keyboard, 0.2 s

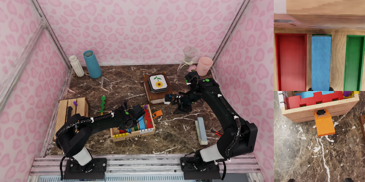R 191 752 386, -47 88 -1, -2 1 100, 54. L -71 890 356, -5 95 31, 98 -1 19, 17. Camera 940, -2 83 55, 100 2 0

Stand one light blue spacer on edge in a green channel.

L> x17
